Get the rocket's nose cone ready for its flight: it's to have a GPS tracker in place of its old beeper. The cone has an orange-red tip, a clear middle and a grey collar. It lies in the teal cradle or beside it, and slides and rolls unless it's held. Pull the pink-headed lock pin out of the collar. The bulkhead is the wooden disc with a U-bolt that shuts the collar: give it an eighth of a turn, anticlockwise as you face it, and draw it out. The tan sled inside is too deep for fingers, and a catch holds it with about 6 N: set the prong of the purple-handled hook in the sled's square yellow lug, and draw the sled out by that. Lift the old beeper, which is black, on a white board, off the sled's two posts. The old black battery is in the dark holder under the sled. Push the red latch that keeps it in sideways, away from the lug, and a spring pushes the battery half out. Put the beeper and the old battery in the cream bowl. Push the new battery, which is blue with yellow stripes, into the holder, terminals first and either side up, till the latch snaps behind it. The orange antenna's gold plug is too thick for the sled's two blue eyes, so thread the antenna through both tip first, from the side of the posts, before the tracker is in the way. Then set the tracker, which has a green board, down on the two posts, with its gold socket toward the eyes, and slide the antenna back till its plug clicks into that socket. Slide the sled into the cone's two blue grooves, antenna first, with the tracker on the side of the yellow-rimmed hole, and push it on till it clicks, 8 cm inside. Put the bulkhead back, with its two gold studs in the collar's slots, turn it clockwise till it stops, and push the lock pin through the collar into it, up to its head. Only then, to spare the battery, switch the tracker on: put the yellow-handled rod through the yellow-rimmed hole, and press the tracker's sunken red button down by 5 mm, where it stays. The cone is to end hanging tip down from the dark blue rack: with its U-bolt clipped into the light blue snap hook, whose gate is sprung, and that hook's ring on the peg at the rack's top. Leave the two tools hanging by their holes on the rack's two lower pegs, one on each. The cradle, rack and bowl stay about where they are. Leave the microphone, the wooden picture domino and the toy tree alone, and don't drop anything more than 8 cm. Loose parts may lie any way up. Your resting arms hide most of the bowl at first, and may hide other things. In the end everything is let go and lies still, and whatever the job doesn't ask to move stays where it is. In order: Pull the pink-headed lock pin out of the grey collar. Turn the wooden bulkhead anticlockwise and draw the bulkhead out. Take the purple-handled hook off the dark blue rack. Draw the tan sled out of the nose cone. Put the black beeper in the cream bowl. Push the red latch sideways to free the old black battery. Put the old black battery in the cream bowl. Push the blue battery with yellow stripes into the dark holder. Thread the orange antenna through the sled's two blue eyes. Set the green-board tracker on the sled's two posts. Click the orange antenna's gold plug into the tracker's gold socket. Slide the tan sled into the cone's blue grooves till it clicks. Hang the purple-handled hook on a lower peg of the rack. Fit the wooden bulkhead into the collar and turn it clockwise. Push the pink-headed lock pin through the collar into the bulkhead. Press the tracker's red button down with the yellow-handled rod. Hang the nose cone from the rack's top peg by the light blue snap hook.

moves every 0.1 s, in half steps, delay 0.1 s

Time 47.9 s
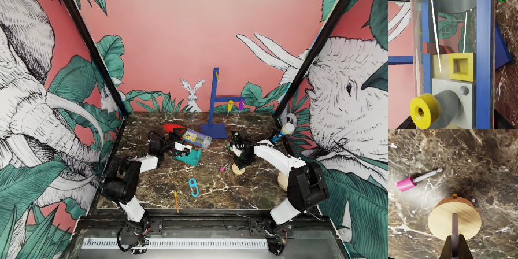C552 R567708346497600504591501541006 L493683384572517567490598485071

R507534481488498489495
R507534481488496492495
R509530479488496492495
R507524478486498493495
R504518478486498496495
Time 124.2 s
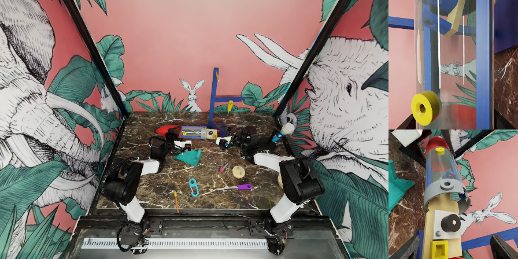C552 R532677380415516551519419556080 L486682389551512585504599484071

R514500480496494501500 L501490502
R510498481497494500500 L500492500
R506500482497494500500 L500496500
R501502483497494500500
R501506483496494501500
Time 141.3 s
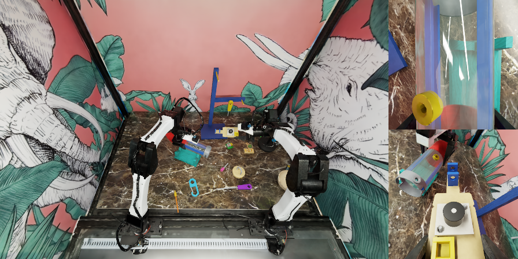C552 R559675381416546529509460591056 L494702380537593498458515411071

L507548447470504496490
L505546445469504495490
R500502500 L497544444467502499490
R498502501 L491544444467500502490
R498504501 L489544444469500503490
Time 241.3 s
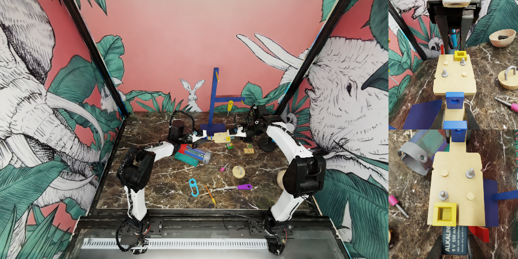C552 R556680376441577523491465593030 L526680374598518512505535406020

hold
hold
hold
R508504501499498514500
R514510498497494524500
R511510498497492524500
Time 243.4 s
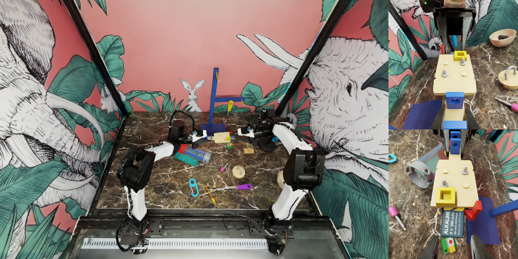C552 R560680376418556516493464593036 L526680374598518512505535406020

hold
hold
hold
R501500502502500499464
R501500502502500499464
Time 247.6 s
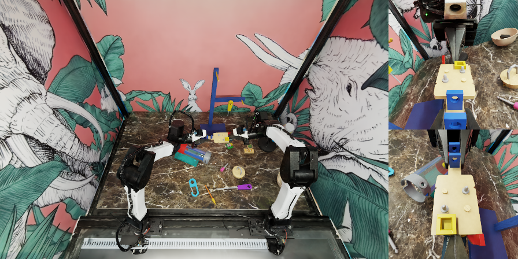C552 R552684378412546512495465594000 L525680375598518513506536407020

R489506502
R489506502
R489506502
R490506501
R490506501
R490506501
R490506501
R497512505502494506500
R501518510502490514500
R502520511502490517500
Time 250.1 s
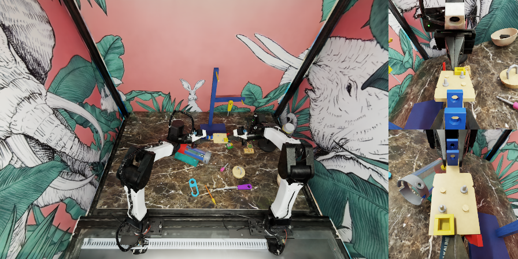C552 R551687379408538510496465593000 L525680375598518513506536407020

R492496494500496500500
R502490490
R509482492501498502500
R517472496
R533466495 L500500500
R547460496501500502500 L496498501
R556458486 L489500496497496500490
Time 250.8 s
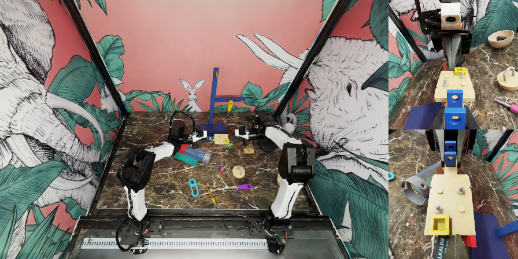C552 R553685378408538509495464593000 L527679373598517510503536407020

R560462472500502500500 L479502497496494498490
R529468454 L472508489493492498490
R493466440497500500500 L471512488490490498490
R463462426 L469508495490486498490
R468466451 L472506511492484499490
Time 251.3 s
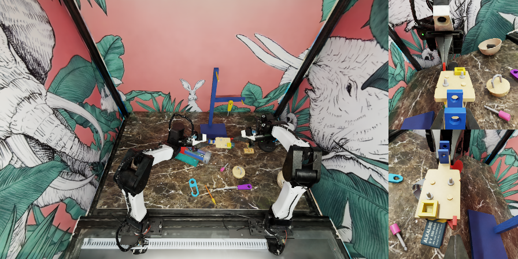C552 R557680372408537509495463593000 L527676365599513503498537407020

R474468454497500500500 L470502508493482498490
R464468446494498500500 L469504501492480497490
R454466426492496499500 L465504488489480494490
R462466440493496501500 L473504502492480497490
R468458435490494504500 L473496499492480494490
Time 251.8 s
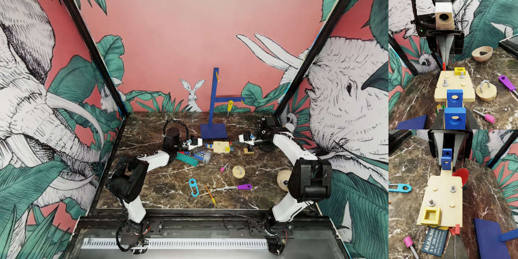C552 R552674362408538511495463593000 L523672356600508501498537407020

R469460427485492507500 L472496492491480492490
R467460407481490509500 L466496476488480489490
R472460419484490509500 L471496488489480491490
R486456425487492509500 L473488487489480491490
R497458432487494509500 L470486481488480489490
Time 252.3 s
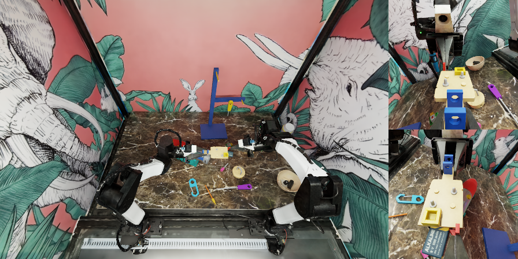C552 R548668350408538507493465593000 L518668345600500499499537407020

R504460428488494508500 L464486468485482486490
R508470445491496505500 L470492489485480489490
R515472450493498504500 L466488495485480489490
R519470452494498502500 L465486490484480487490
R524462448 L459484474483480486490
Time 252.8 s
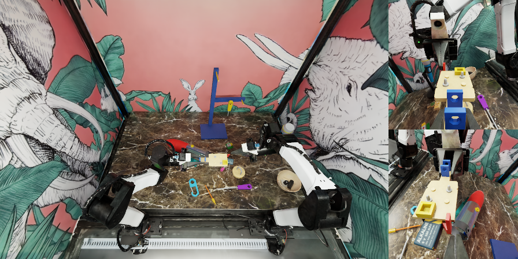C552 R547661340406533501490468594000 L514663332600493495498537407020

R523466459 L468488493485480489490
R516472460497500500500 L470486499485480489490
R510482460494498500500 L473490505482480489490
R510486462493500501500 L473498505478480490490
R498498476495502497500 L481500521481480493490
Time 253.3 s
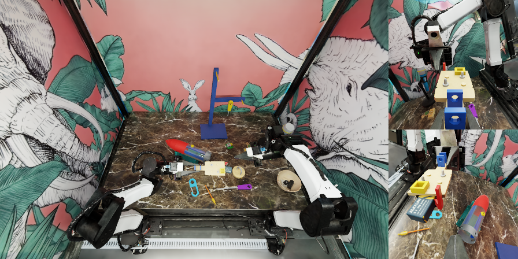C552 R548657332405532499488468594000 L509658320599486492498538407020

R488510489496502495500 L490504540480478496490
R483516499496504493500 L493512553479476497490
R489516509496506493500 L495516555479474500490
R493512514498508494500 L494516558480474499490
R495512515499508493500 L494516561479472500490
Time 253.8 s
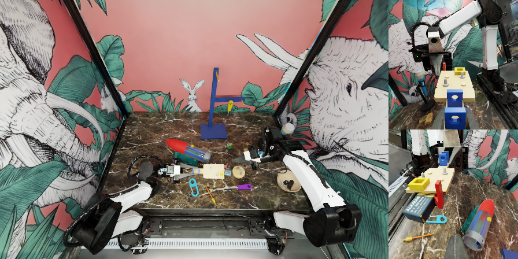C552 R545658329405531497487470594000 L508656317598484490497538408020

R492512512499506493500 L495514562479472500490
R491510511499506493500 L495514565477472498490
R492512512499508493500 L497514566477470498490
R496510511499508493500 L496512569479470497490
R502508514499508493500 L496512569479470497490
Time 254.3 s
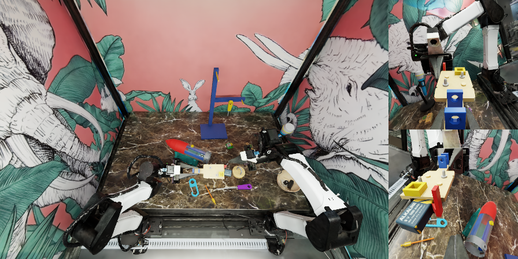C552 R541659328405530495486471595000 L508656317598484490497538408020

R506508516501508492500 L496512569479470497490
R509510513501508492500 L495510568480470499490
R509510513501508492500 L497510566480470499490
R510510512501508492500 L497510566480470499490
R509508511499508493500 L497508561482472497490
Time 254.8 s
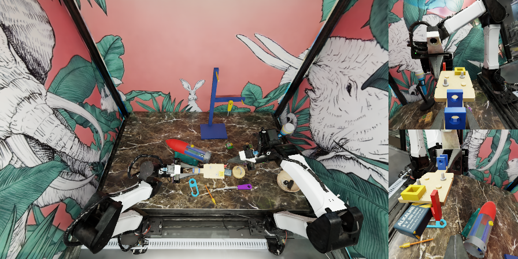C552 R540659329405531496487471595000 L508657318598484491498537407020

R507506508500506494500 L496506554485476497490
R504502505 L494498542492480497490
R504500502 L495494528495486497490
L497494515497490497490
L498496507
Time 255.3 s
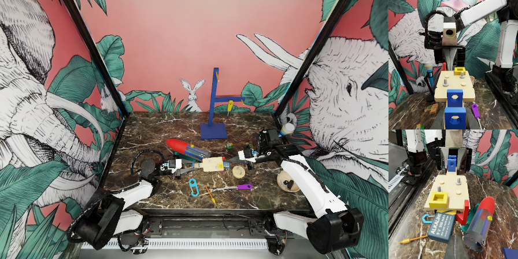C552 R541660330406534499488471595000 L508659324599484502506530405020

L500496503
L498494501
R499500496 L498494501
R499500496 L498494501
R499500496 L498496501
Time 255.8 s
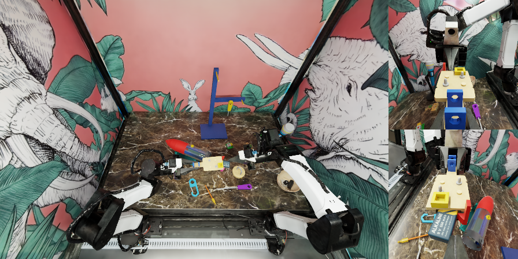C552 R541660330406534500489470595000 L508659325599484503507529404020

L498496501
L498496501
L498496501
L498496501
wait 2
R501498502
R504496505
R504494507498498501500
R502492509
R504488507
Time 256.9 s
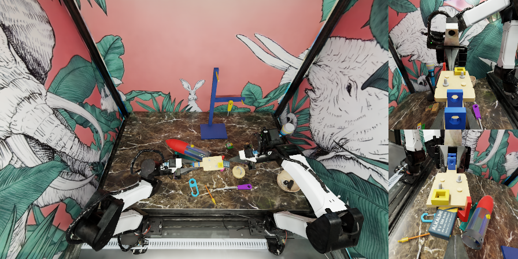C552 R542660331406534500489471595000 L508658325599484503508529405020

R508486506500498503500
R511486504
R512484505 L502506493500506503490
R512486508507506505500 L503512485500512506490
R508488503510512505500 L504512483500512506490
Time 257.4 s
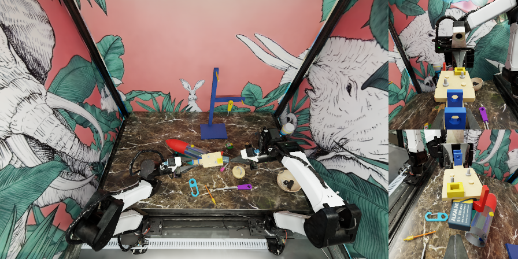C552 R544660330406534498489475596000 L507657327598481509514529405020

R505490496509518508500 L503512485500512506490
R503490497509524508500 L502510487498510504490
R501486510511520506500 L503510492498506504490
R502486517508522506500 L502508496
R503488521508526506500 L503506500
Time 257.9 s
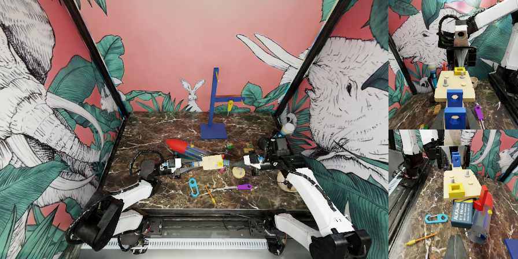C552 R545661325405530508499473596000 L508657325598482504509530405020

R503494516507530505500 L501506502
R505488515510532505500 L501504502
R503480521510526505500 L501504502
R501482528508520503500 L501504502
R501482531508514501500
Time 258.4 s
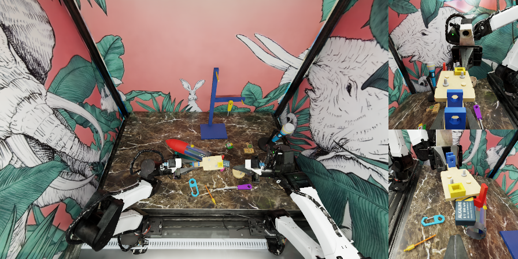C552 R546661323406527520513473595000 L508658325599483504508529405020

R501488528507510499500
R501488526509508498500
R501488523510508499500
R500488518510506499500
R500488513510504499500
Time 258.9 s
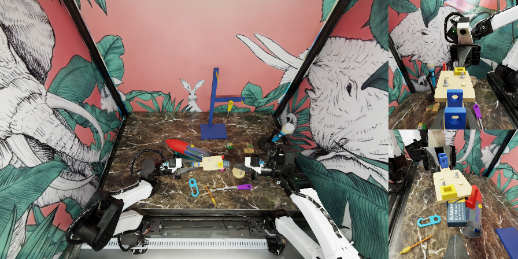C552 R546661325407526524517473595000 L508658325599484504508529405020

R501492507507502499500
R500494503
R500494500
R499496498
R499496498
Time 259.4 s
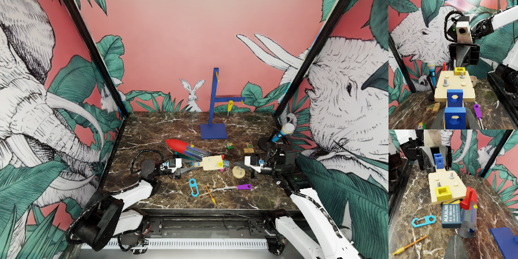C552 R546660326407526526518470594000 L508658325599484504509529405020

R499496498
R500496500
R500496500
R500496500
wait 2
R500498500500500500540
R500500500500498500540
R502500499500500500530
R502502499500500500506
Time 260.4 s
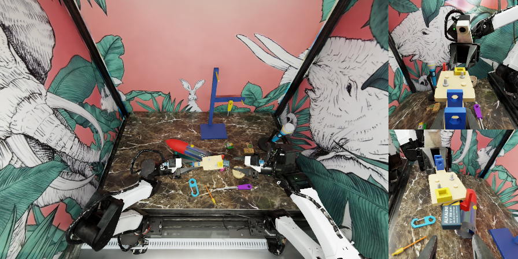C552 R546659327407526527518469593040 L508658325599483504509529405020

hold
hold
hold
hold
R499504498
R499504498
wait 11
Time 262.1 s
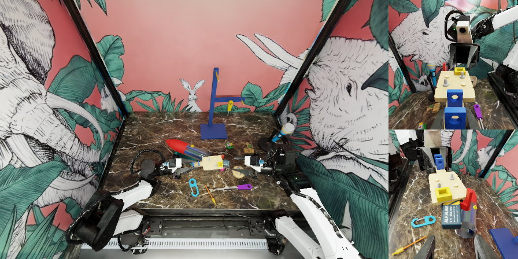C552 R546659326407526526518469593044 L508658325599483504509529405020

hold
R494504500
R490506501500500503500
R484508503
R482506507502500506500
R485500513504502505500
R486498515504504505500
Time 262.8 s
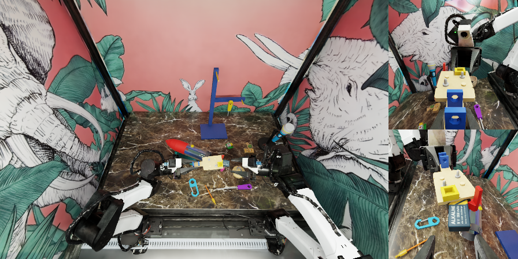C552 R544662325406525523516471595044 L508658325599483504509529405020

R486494517504506502500
R486496517503506500500
R487498516503506500500
R489500518503506500500
R488496513
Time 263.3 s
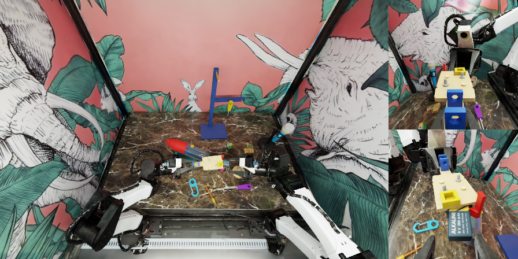C552 R541663326406524523516471594044 L508658325599483504509529405020

R488492510504504502500
R492492509
R496494511
R499496511
R498496510
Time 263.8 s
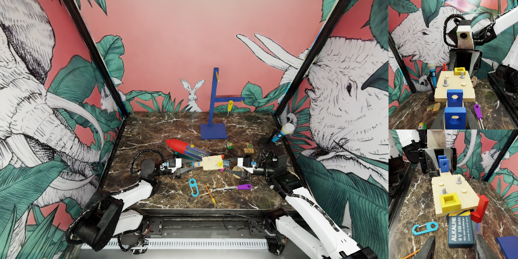C552 R539663326406523523516470594044 L508658325599483504509529405020

R499496508
R499496508
R499496508
R500498506
hold
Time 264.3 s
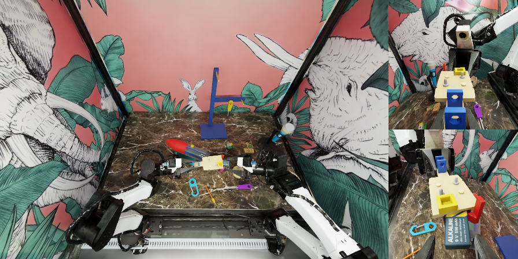C552 R539662327406523525517469594044 L508658325599483504509529405020

hold
hold
hold
hold
R500500500499498498460
R500500500499500498460
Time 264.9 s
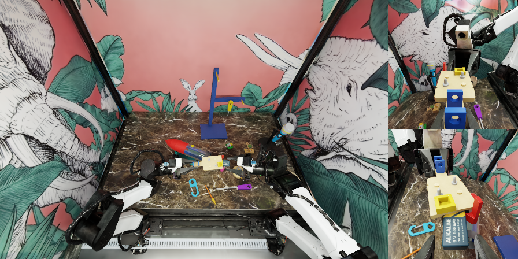C552 R539662328406523526518469593034 L508658325599483504509529405020

R500498497500498500476
R500498497500498500476
R500498497500498500476
hold
hold
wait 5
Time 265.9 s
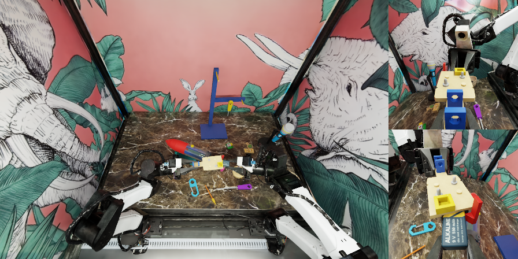C552 R539662328406523525518469594025 L508658325599484504509529405020

R499494498499494496490
R499490496498488491490
R499490496497486487490
R499494496497486487490
R499500496497486487490
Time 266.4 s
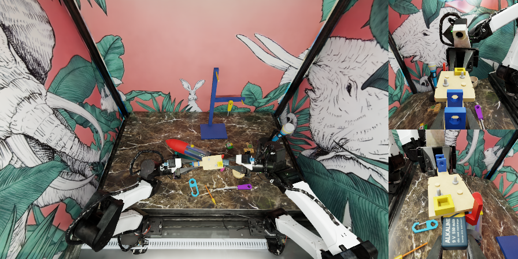C552 R539661328406528520512471595025 L507658325598483505510530405020

R500502494497486484490
R499502493497486484490
R499502493497486484490
R500504494500486484490
R502504496500488482490
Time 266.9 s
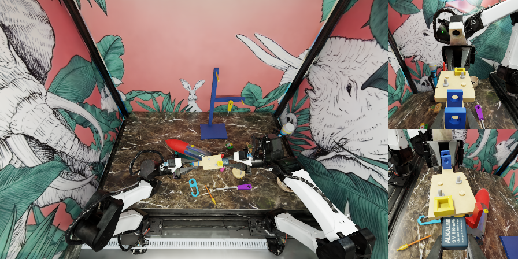C552 R538660329408538512501473596025 L507658325598483505510530405020

R499504496501488483490
R499504496501490483490
R495506497501492489490
R493508498502496493490
R494508500
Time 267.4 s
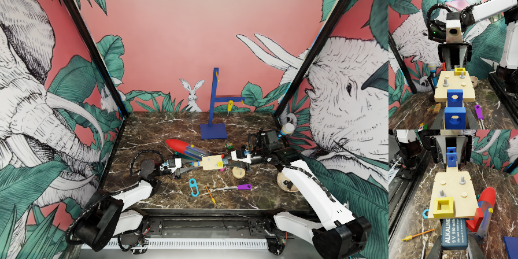C552 R538660329411545505493474596025 L507658325598483504509530405020

R496506501
R496504501
R496504501
R496504501
R497504500
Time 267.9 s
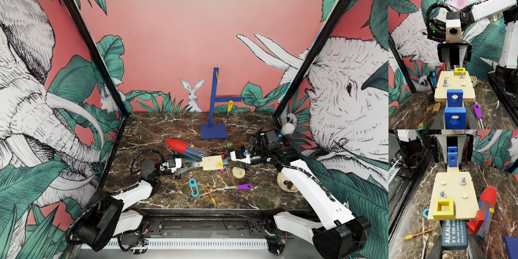C552 R538661329411546505492474596025 L508658325599483504509529405020

hold
hold
hold
hold
hold
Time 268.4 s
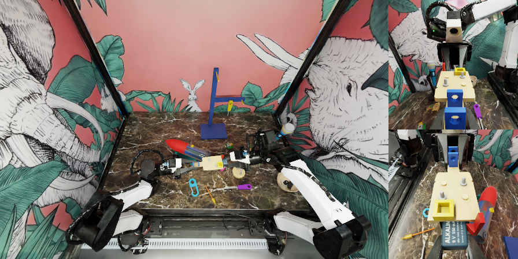C552 R537661329412547505492473596025 L508658325599484504509529405020

hold
hold
L498496501
hold
hold
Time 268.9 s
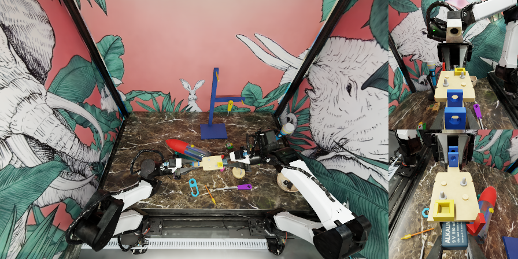C552 R537661329412546506492473596025 L508658325599484504509529405020

hold
R500500500498500501514
R500500500498500501514
R500500500498500501513
hold
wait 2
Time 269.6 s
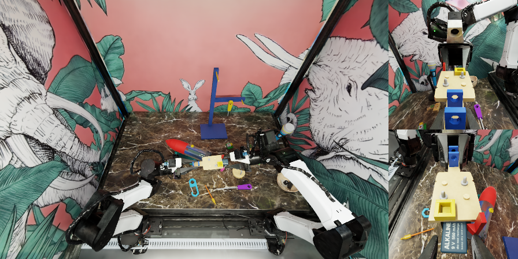C552 R537661329411546506492473596037 L508658325599483505509529405020

R508504493495496504500
R515506490492494509500
R518504487492492512500
R519504489492492512500
R519502489493492514500
R518502490493492514500
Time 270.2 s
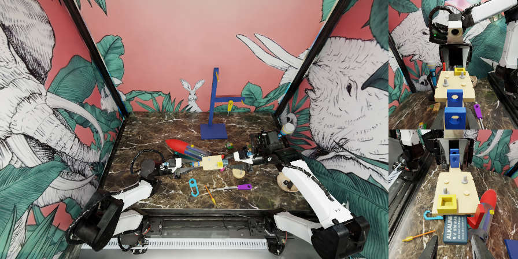C552 R540661328409541503492474596037 L508658325599484504509529405020

R512504490495492510500
R512500492497492508500
R512498495500494506500
R513496500500496506500
R509494498
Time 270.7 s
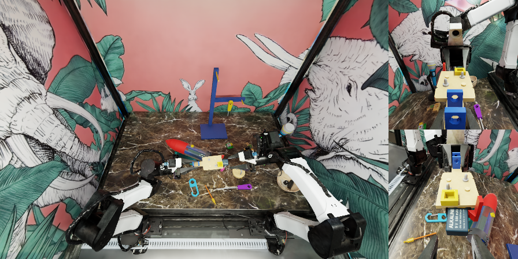C552 R542661328406535500490474596037 L508658325599484504509529405020

R506494498
R503492497
R503494500
R503494500
R503494500
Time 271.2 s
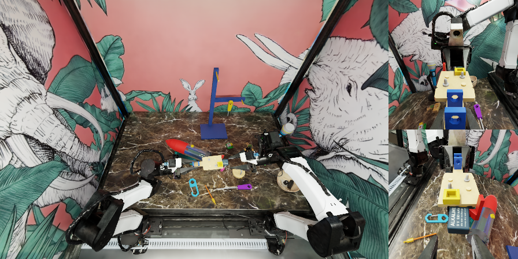C552 R543661328406534499489473596037 L508658325599484504509529405020

R503494500
R503496500
hold
hold
hold
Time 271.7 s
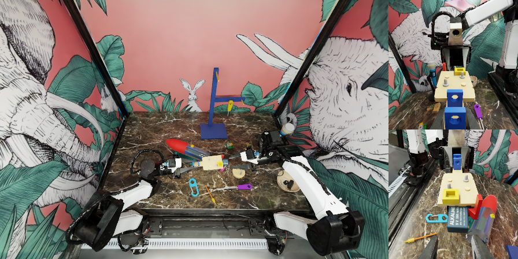C552 R543660328406534499489474596037 L508658325599483504509529405020

hold
hold
R498498501501500502463
R498498501501500502463
R498500501500500500484
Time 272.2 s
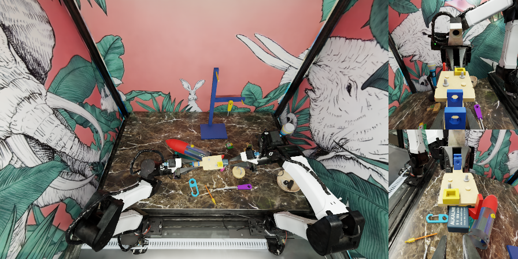C552 R543660328406534499489474596009 L508658325599483504509529405020

R500500503
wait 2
R497502503503502500500
R493502504504502499500
R490504504
R489508499503504497500
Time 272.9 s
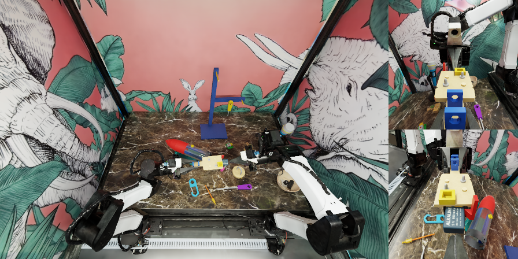C552 R543659329406533500490472595000 L508658325599483504509529405020

R487510498502502499500
R490510498
R493510501
R497514500
R499516498
